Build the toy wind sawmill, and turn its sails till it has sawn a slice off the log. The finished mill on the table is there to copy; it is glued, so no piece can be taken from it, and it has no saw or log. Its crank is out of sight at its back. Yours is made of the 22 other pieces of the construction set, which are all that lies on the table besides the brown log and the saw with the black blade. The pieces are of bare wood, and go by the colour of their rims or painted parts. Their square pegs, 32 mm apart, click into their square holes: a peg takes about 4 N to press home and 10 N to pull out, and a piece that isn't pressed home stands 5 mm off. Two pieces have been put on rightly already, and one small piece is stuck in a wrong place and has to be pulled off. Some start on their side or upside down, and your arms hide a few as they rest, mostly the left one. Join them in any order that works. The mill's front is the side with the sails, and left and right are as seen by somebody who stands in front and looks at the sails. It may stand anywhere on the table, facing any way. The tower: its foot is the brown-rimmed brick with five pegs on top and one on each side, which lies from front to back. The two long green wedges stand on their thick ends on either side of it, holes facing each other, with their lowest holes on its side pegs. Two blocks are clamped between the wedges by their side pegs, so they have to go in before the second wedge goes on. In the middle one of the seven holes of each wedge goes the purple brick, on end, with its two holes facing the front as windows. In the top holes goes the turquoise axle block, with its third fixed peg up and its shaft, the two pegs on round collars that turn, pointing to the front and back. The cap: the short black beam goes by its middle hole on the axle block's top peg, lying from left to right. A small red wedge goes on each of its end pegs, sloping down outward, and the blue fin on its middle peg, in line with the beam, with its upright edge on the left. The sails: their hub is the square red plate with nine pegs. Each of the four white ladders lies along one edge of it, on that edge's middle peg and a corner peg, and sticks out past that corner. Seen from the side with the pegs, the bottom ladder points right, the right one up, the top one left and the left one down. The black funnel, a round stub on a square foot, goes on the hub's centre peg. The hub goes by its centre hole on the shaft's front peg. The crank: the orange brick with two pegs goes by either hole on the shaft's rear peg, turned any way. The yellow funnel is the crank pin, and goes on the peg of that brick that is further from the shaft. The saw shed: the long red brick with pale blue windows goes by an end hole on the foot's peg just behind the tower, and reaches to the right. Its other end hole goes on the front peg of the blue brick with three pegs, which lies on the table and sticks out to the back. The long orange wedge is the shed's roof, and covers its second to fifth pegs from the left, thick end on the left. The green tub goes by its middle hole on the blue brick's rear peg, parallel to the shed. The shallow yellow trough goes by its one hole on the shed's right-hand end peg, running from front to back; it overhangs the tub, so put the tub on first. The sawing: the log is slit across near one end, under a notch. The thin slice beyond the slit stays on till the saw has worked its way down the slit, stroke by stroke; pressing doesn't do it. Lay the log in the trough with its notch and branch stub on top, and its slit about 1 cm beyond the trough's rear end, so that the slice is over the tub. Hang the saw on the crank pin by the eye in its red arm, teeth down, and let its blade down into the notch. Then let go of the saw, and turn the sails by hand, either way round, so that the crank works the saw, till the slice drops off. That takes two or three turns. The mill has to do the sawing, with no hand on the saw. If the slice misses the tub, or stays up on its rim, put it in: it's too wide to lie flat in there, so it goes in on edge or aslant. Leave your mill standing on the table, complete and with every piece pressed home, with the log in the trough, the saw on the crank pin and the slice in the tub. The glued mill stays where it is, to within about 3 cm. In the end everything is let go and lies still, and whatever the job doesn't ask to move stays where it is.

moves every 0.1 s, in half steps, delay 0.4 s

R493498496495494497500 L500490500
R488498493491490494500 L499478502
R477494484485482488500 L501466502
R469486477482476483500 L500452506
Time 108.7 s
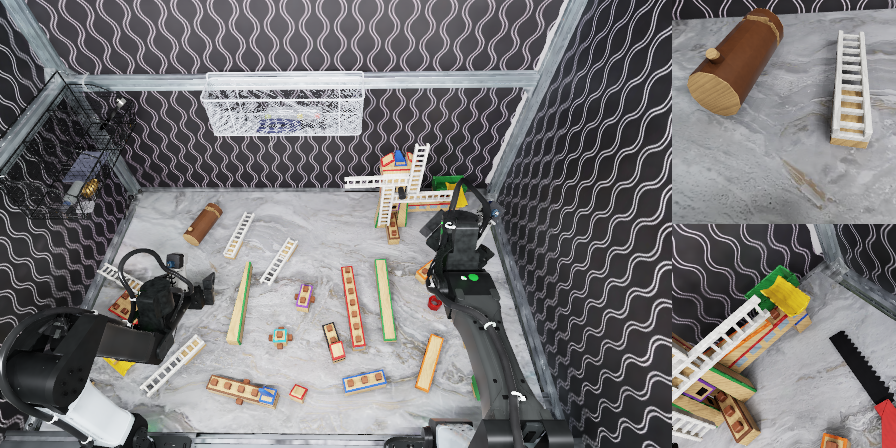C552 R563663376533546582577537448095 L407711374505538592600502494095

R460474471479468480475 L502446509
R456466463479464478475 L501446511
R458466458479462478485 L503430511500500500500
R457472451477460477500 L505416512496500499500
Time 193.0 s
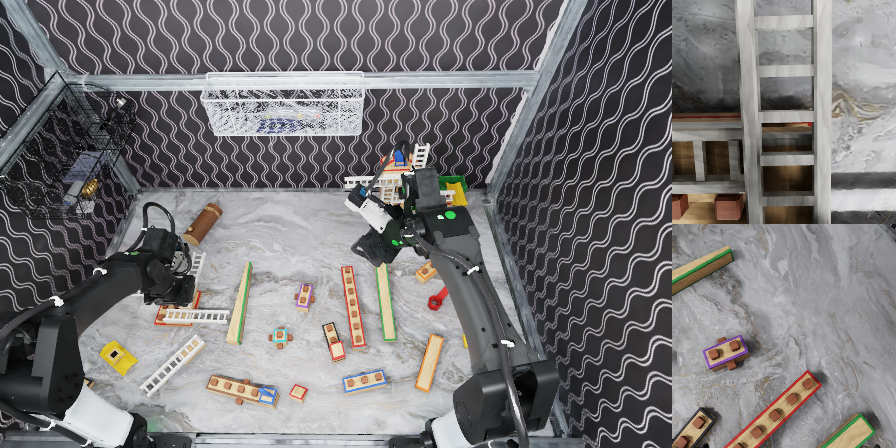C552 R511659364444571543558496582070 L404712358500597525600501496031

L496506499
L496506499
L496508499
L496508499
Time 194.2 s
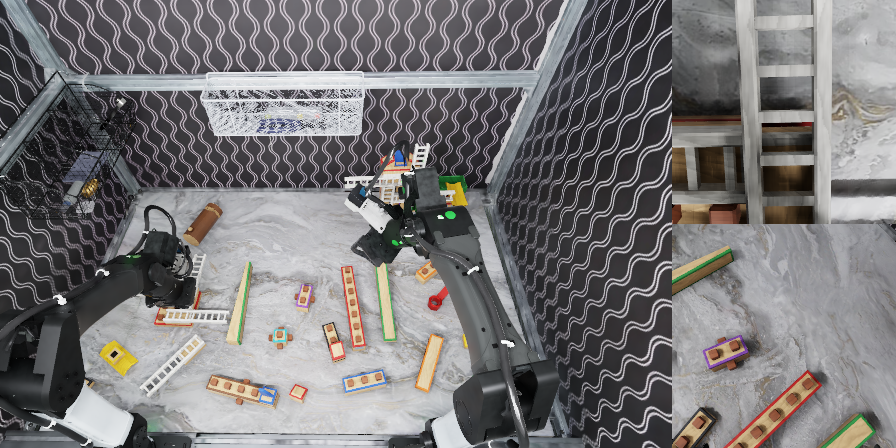C552 R511659364444571543558496582070 L404715358500597525600501496031

L498512501
L496510501
L496506501
L496506501
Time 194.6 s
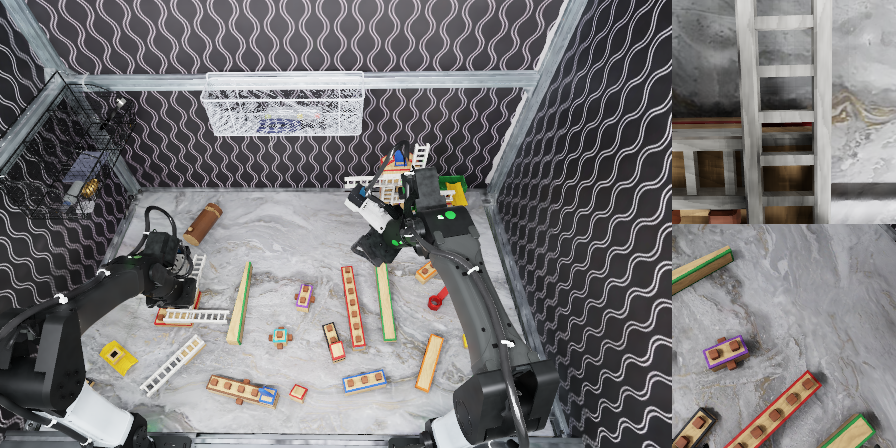C552 R511659364444571543558496582070 L404715358500597525600501496031

L498506501
L498506501
L498506501
L498506501
L498504501
L498504499
L498504499
L498504499
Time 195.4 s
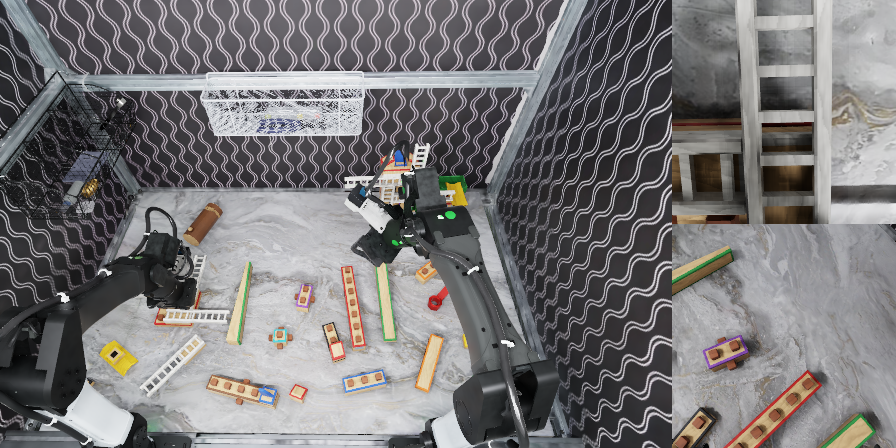C552 R511659364444571543558496582070 L404716358500597525600501496031

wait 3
L499504498
L499506496498502501490
L500510494
L498510491496500501490
L499512489494500500490
L500512485492500500490
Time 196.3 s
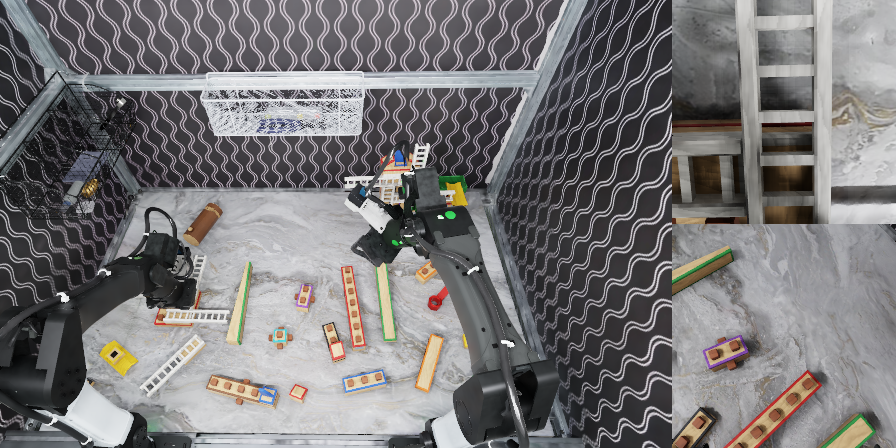C552 R511659364444571543558496582070 L404717358501597525600501496031

L498514483492500500490
L499514481491500502490
L499514479489500501490
L498514477489500501490
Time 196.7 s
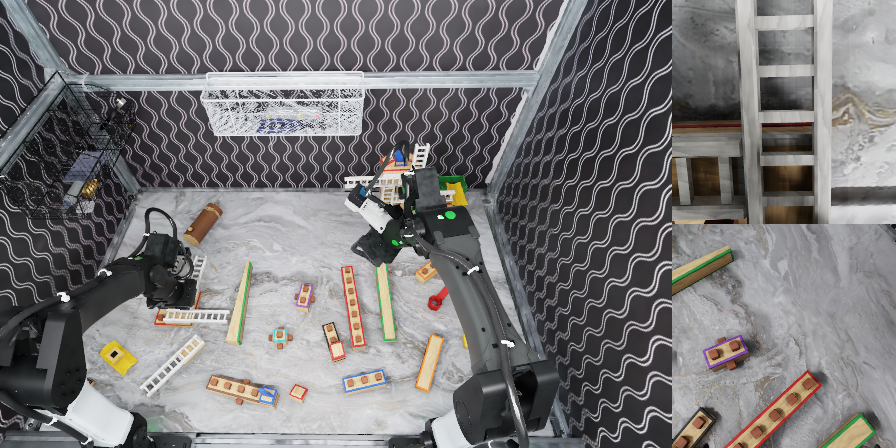C552 R511659364444571543558496582070 L404717358501597525600500496031

L498516475487500501490
L499518473487500501490
L499518473487500501490
L499518473487500501490
L499518473487500501490
L499518473487500501490
L499518473487500501490
L499518473487500501490
L499518473487500501490
L499518473487500501490
L499518473487500501490
L499518473487500501490
L499518473487500501490
L499518473487500501490
L499518473487500501490
L499514479489500501490
L500510485494500500490
L500506492496500501490
L501502498498500499490
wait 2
L499502498498500499516
L499502498498500499516
L501502498498500499514
L503492497
L503492497
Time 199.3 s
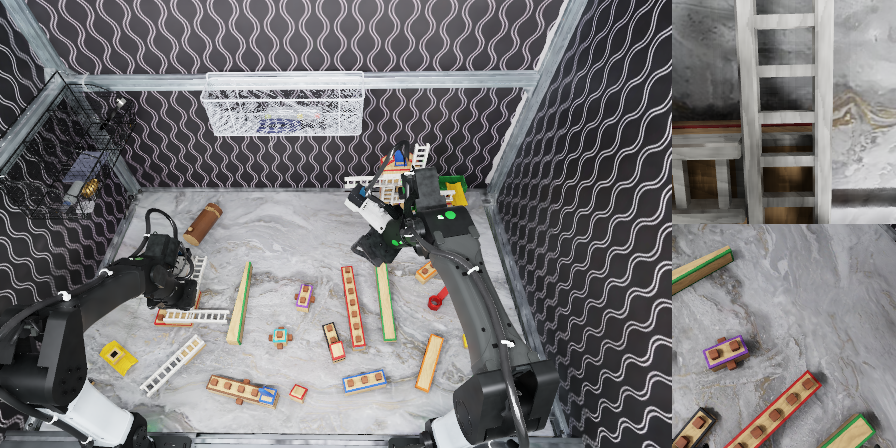C552 R511659364444571543558496582070 L404718358501597525600500496031

L503490497
L502486492
L503480490
L502470486
L502458484498502499500
L501444480
L501430482
L501418488
L502416494508500500500
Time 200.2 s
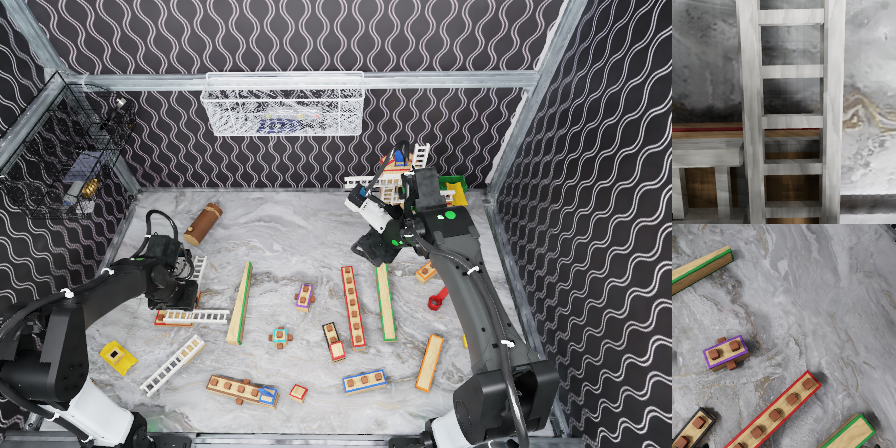C552 R511659364444571543558496582070 L404719358501597523600500496045

L503432497508500500500
L503448497
L503458497
L504460501
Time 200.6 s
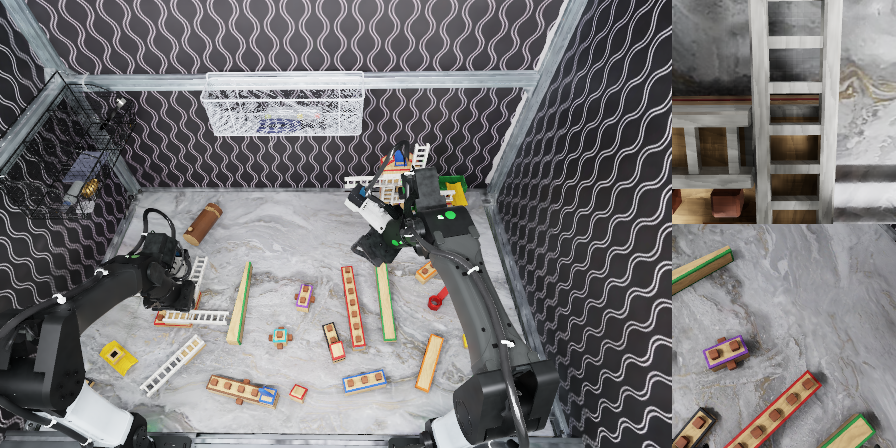C552 R511659364444571543558496582070 L403715356500598521600501496045

L503460503
L503464505506500500500
L501476502
L502492499
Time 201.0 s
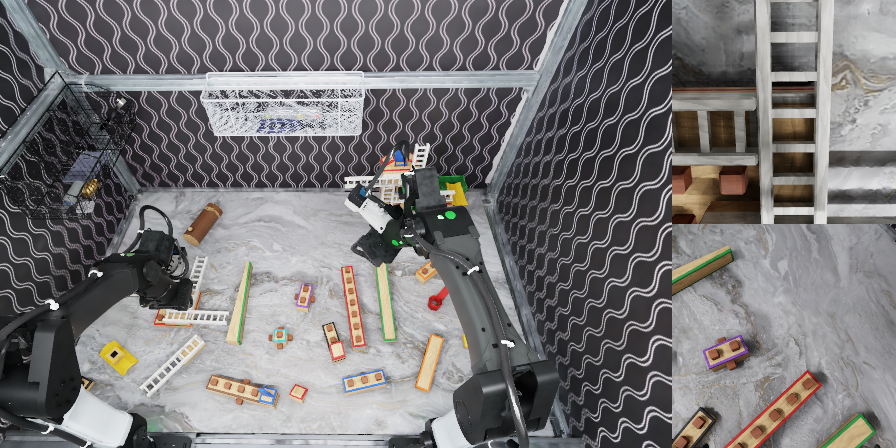C552 R511659364444571543558496582070 L403712355500598521600501496045

L501502496
hold
hold
hold
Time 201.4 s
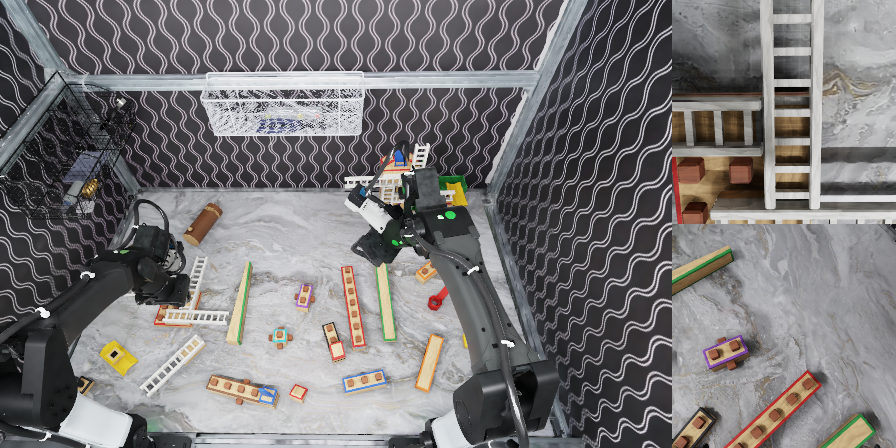C552 R511659364444571543558496582070 L403707355501597525600501496045

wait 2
L500490492498504501500
L499476479497508503500
L500476454492522506500
L500478432490534508500
L500488413485546510500
L501506397478552511500
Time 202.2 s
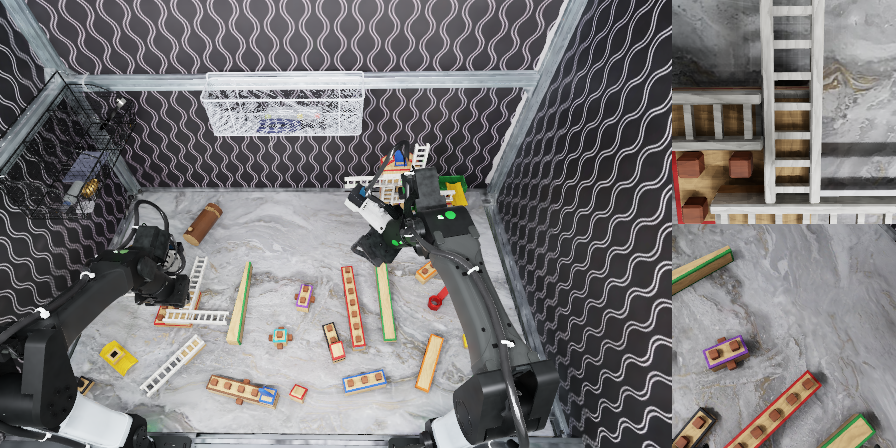C552 R511659364444571543558496582070 L403707355501597524600501496045

L499520388472556511500
L499522388472558511500
L498520392473558509500
L498518398476554506500
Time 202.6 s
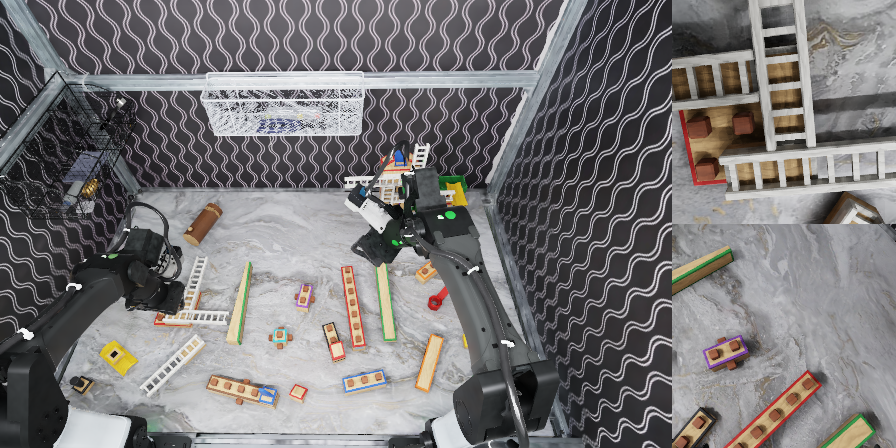C552 R511659364444571543558496582070 L403702347500598522598503483045

L498516421480544505500
L500522432481538503500
L499524442482532504500
L500526444483530502500
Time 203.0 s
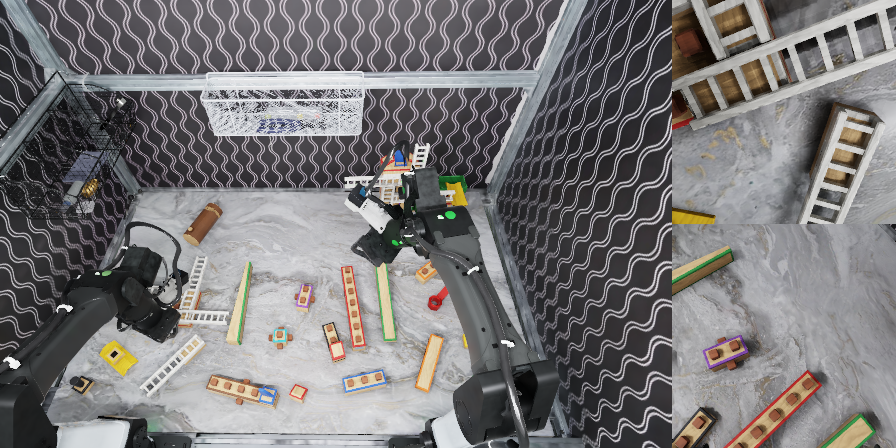C552 R511659364444571543558496582070 L403703332500599512591505459045

L500520454487524501500
L502520468490516499500
L502524478492512500500
L503528482492508500500
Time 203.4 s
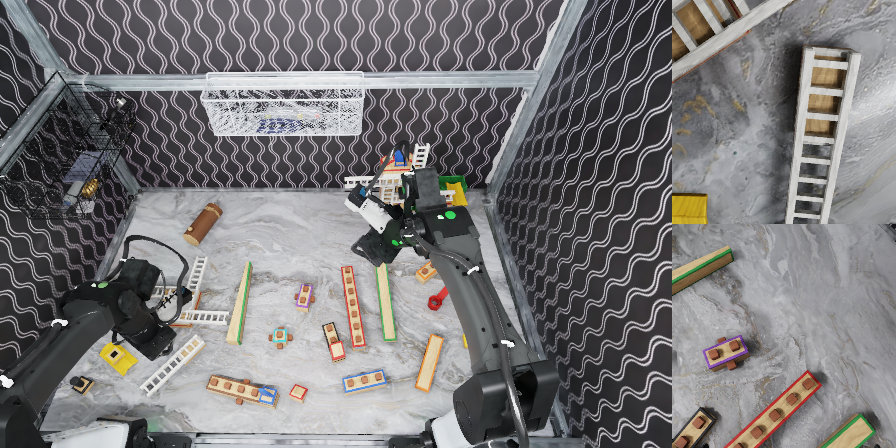C552 R511659364444571543558496582070 L402705325499600506583504444045

L502530484494506500500
L503530488494506498500
L503532490496506499500
L502526492496506499500
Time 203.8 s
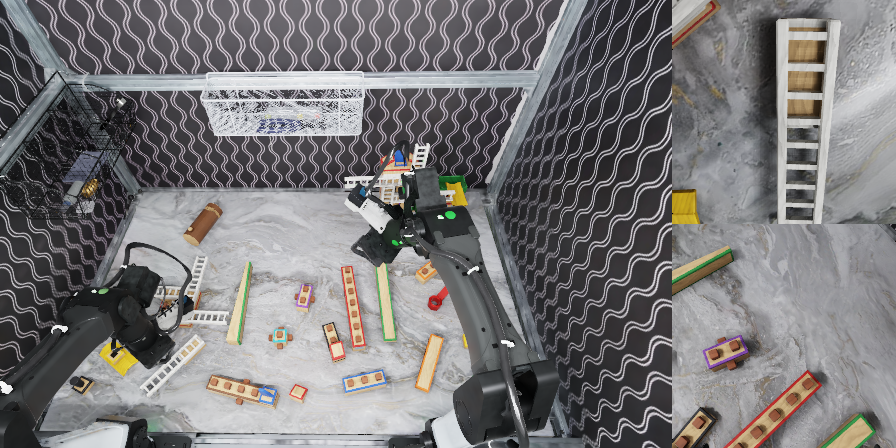C552 R511659364444571543558496582070 L402706321499600503579503439045

L502520492496504499500
L502516492494504498500
L503514490494504498500
L503514488494504500500
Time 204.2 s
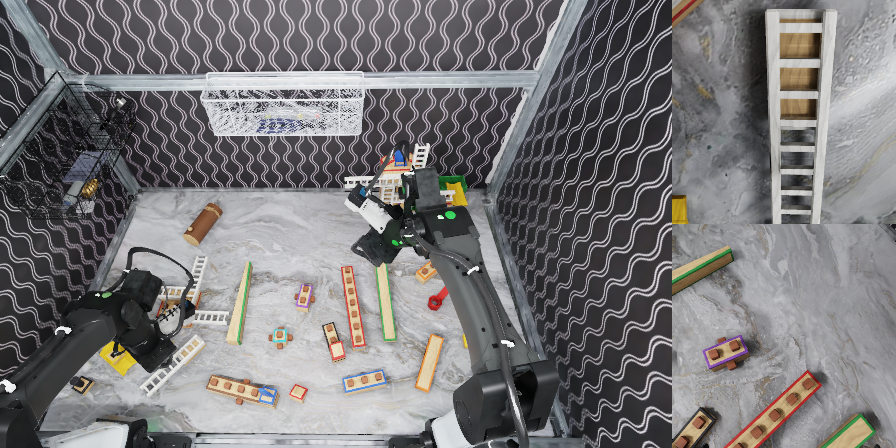C552 R511659364444571543558496582070 L402709320499600503579502439045

L503514488494504500500
L503512490494504500500
L502508492
L501504496
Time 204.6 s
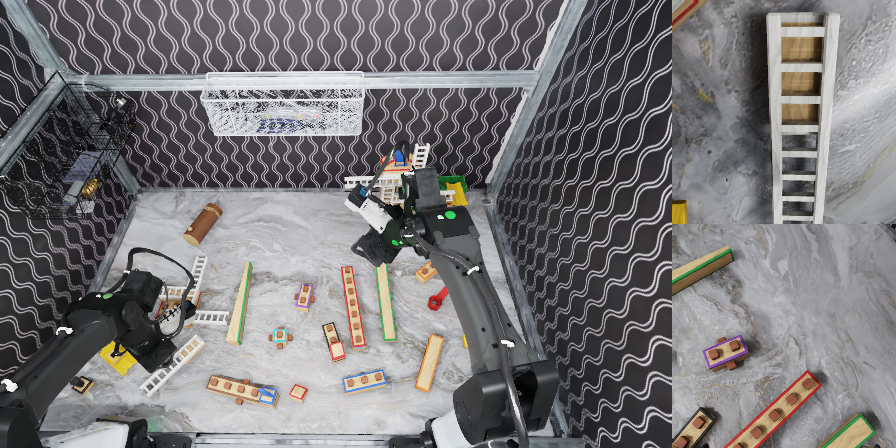C552 R511659364444571543558496582070 L402710320499600503579503438045

hold
hold
hold
hold
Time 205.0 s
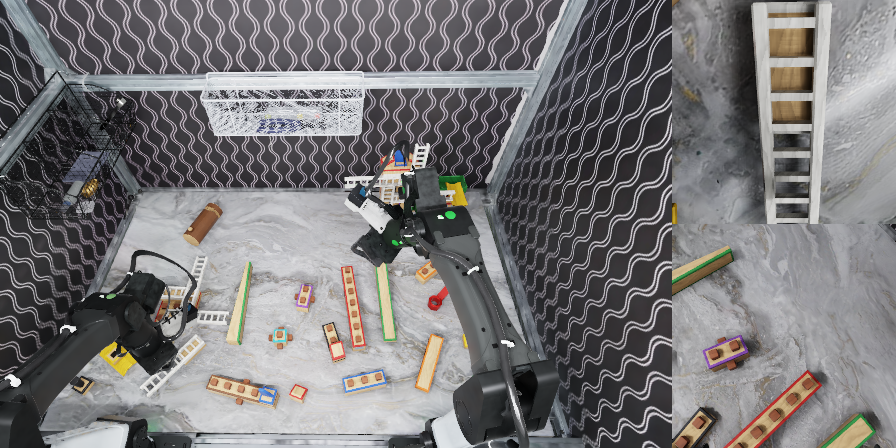C552 R511659364444571543558496582070 L402711319499600501578501437045

L499506502
L501512502502498499500
L501518504
L501520504
L500520506
L500522506
L501524504
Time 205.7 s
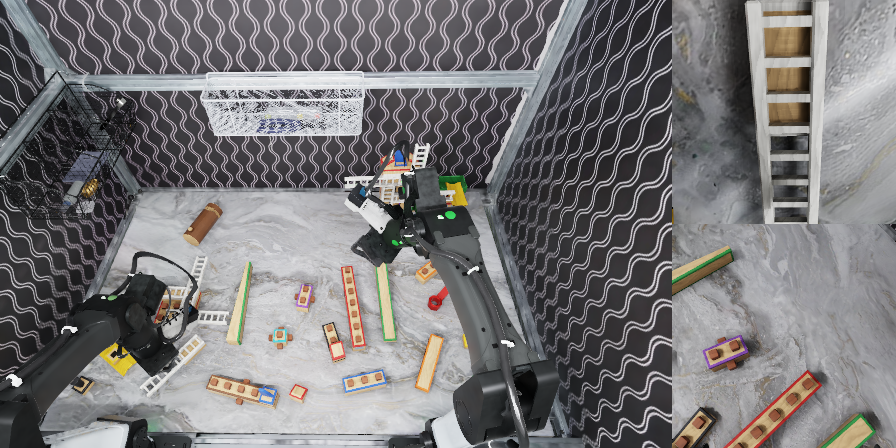C552 R511659364444571543558496582070 L402712319499600501578501437045

L501524504
L501526504
L501524504502496499500
L500522506
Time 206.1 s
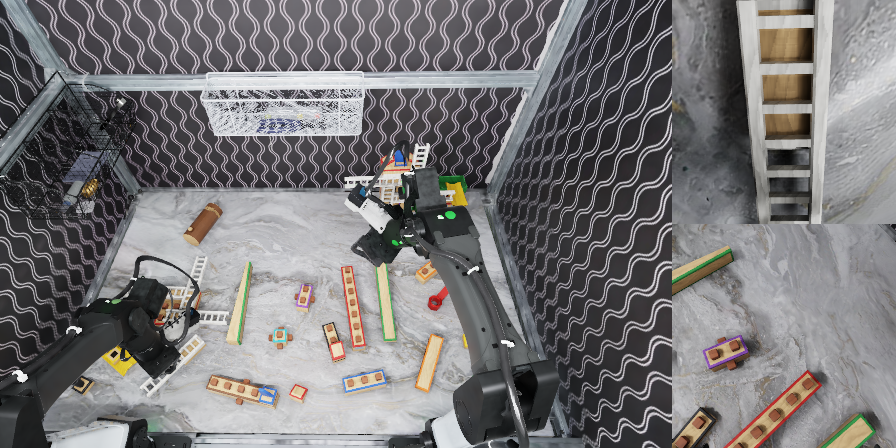C552 R511659364444571543558496582070 L402716319499600501578501437045

L500516506
L500516506
L501516504
L499516502498496499500
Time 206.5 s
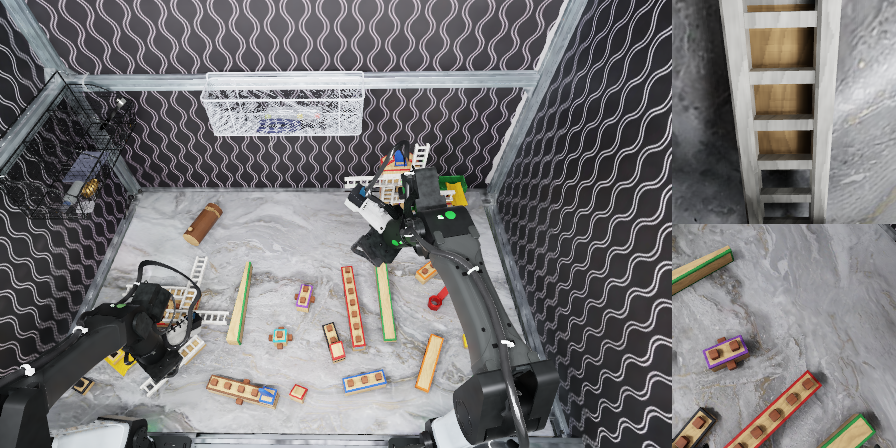C552 R511659364444571543558496582070 L402720318499600500578501437045

L499512502
L501510502
L501506502
L500504500
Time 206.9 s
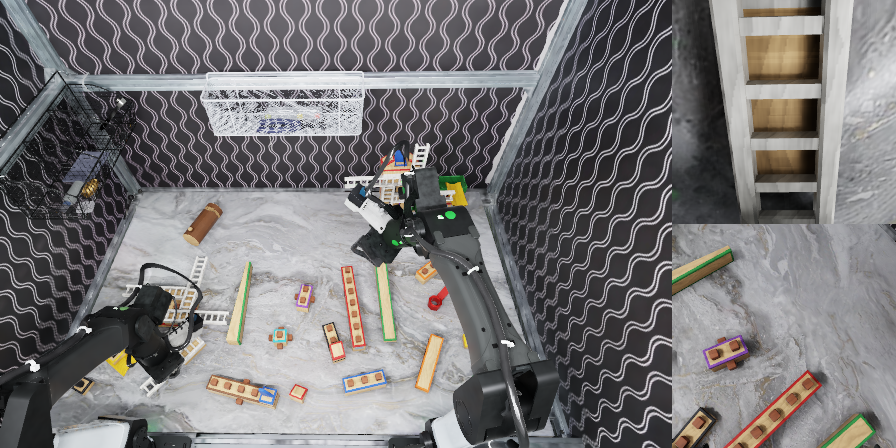C552 R511659364444571543558496582070 L402722318499600501578501437045

hold
hold
hold
L500502500501496498460
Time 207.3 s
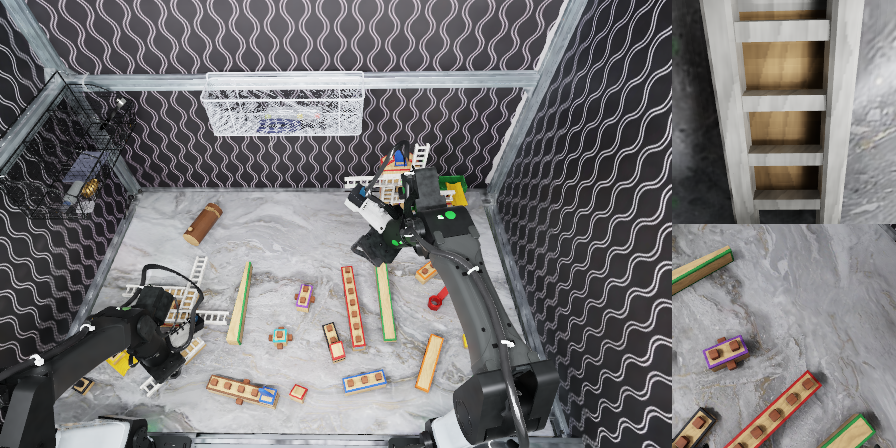C552 R511659364444571543558496582070 L402724319499600500578501437045

L500502500501496498460
L500502500500498500470
L502500501500498500470
L502500501500498500470
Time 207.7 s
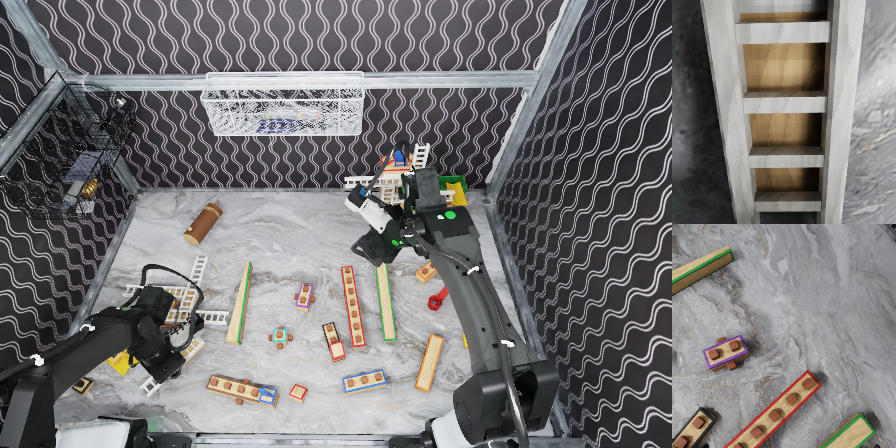C552 R511659364444571543558496582070 L402724319499600501578501437038

L500500500
hold
hold
hold
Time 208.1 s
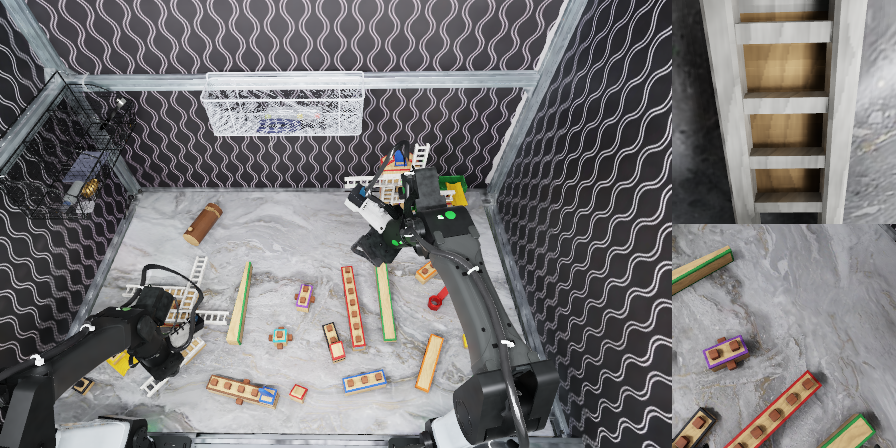C552 R511659364444571543558496582070 L402724319499600501578501437031

L500488500
L500476500
L496452501500498500490
L493430502502494499490
L483418502502482499490
L471420492502470499490
L462430488496460499490
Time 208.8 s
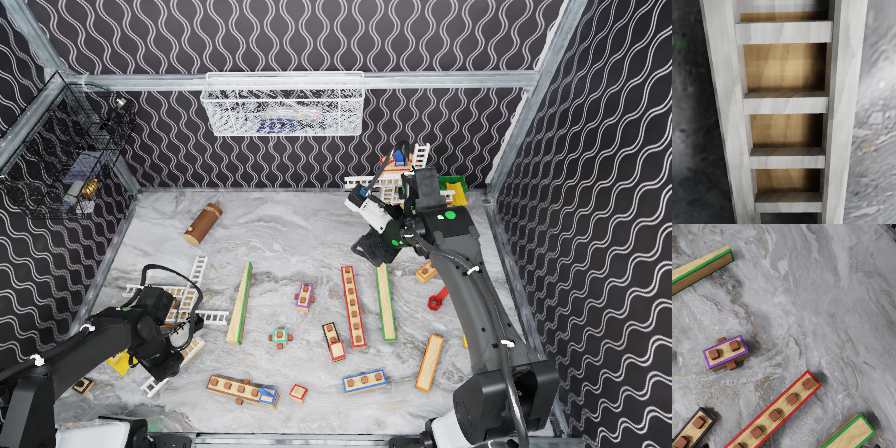C552 R511659364444571543558496582070 L402724318499600500579501438031

L462436488496454499490
L465438515496454499490
L465442538499452498490
L467454562499456498490
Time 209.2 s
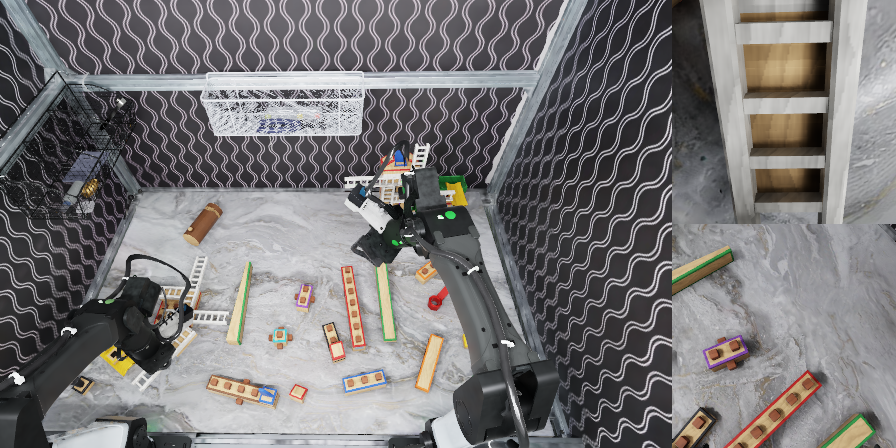C552 R511659364444571543558496582070 L399714320499600503584502446031

L468468572499460498490
L476476568500466500490
L479482563502470501490
L480486553502476501490
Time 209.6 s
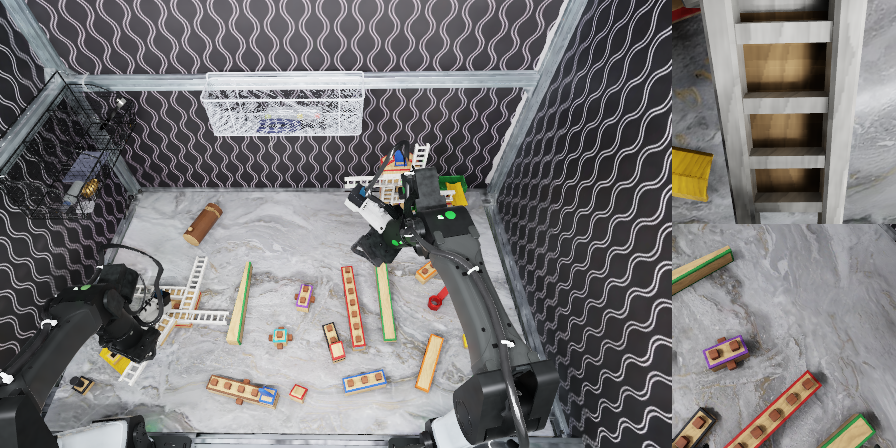C552 R511659364444571543558496582070 L393706323499600501595501468031

L479490546504480501490
L481490540504482501490
L487488534504488501490
L489492526506492500490
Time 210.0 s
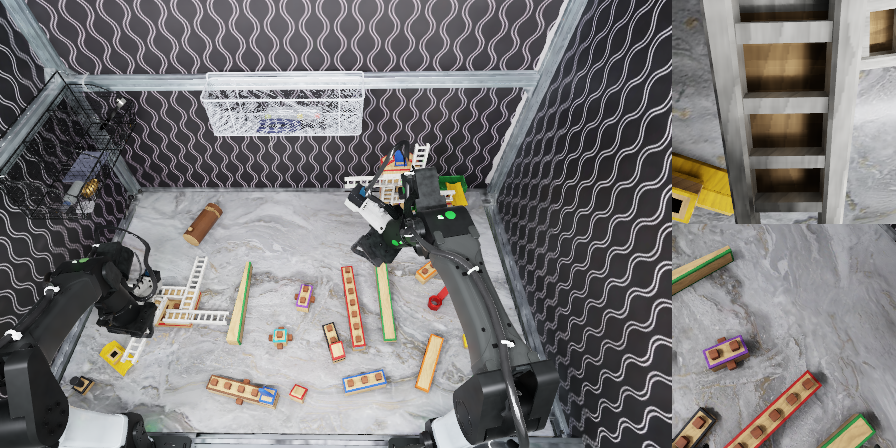C552 R511659364444571543558496582070 L390704333499600499599501483031

L493498519506496500490
L494504513506496502490
L495510509
L496516507
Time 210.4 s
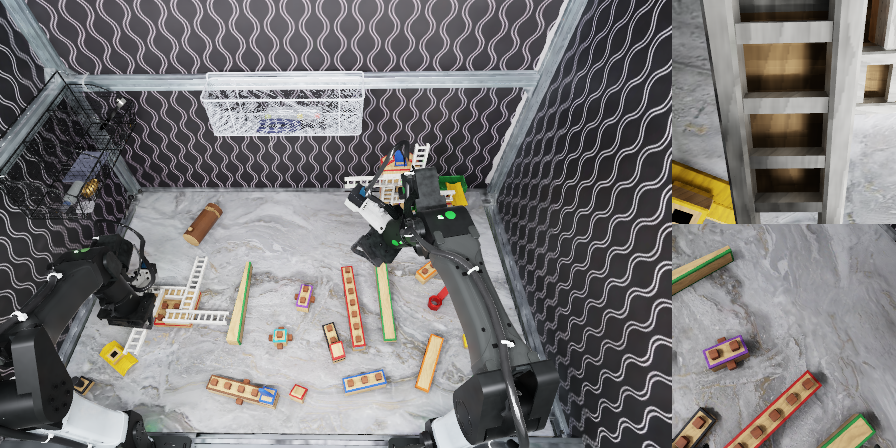C552 R511659364444571543558496582070 L388705338499600498600500492031

L497514503
L497508505
L497502503
L497500503
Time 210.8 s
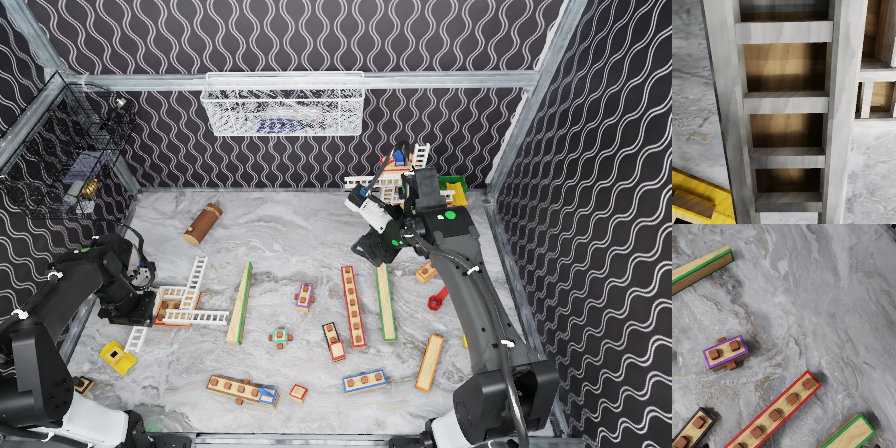C552 R511659364444571543558496582070 L387706339499600500600501494031

hold
hold
hold
hold
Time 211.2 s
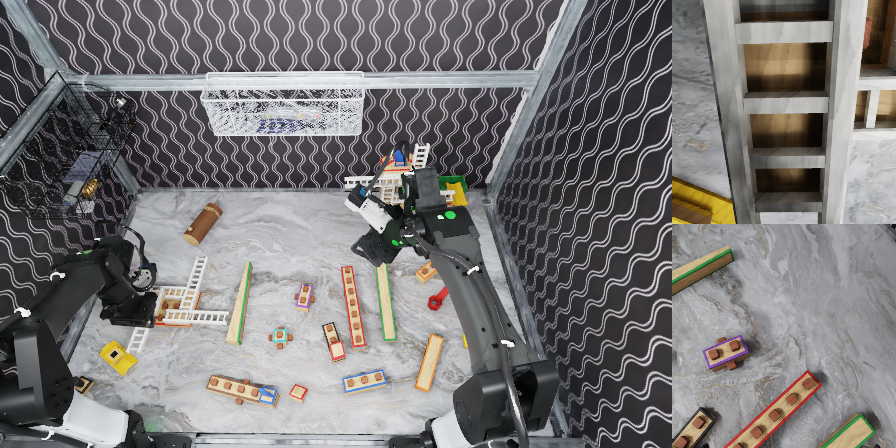C552 R511659364444571543558496582070 L387708339499600500600501494031

hold
L496506501
L494512500
L494510500
L494514498500502500490
L494514500
L494516498
L496516499
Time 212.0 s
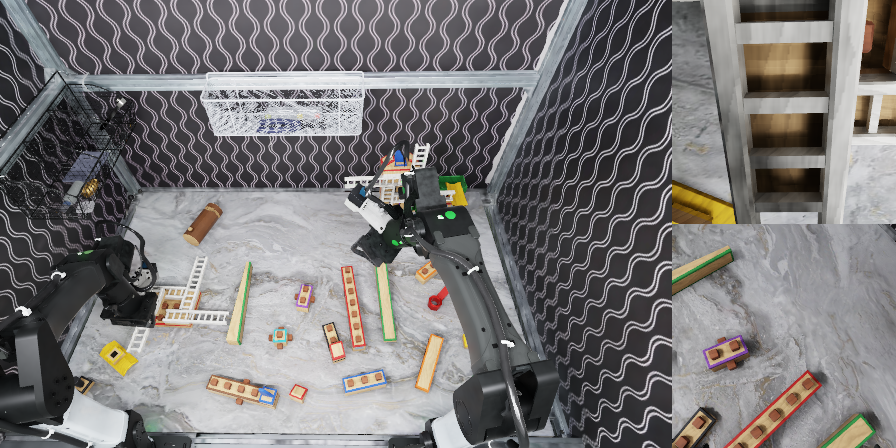C552 R511659364444571543558496582070 L387709340499600500600501494031

L498512501
L498508501
L498506501
L498504499
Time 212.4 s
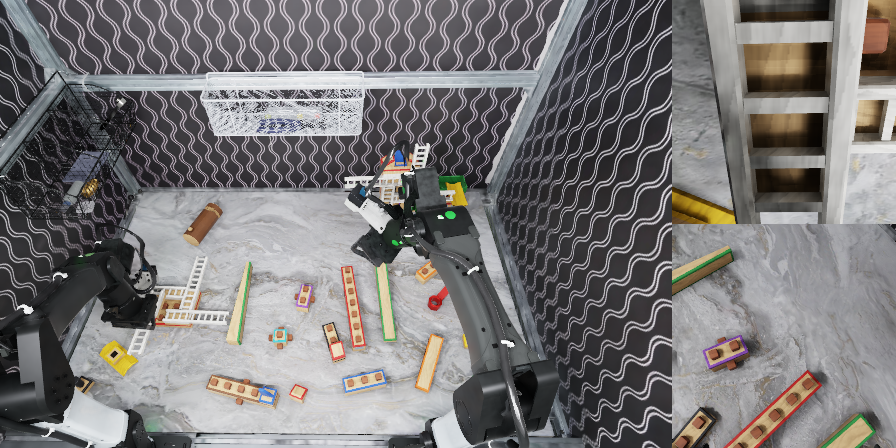C552 R511659364444571543558496582070 L387711339499600499600501495031

hold
hold
hold
L501502498
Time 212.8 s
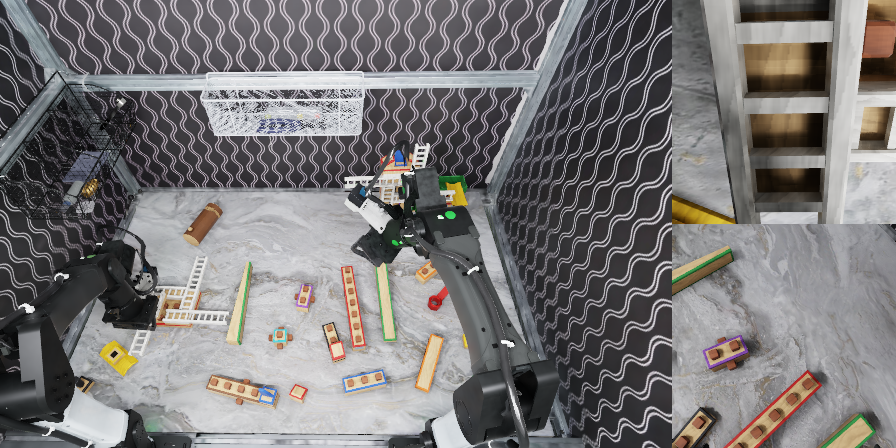C552 R511659364444571543558496582070 L386712340499600500600501495031

L502502499
L504504499
L506504500
L506504502
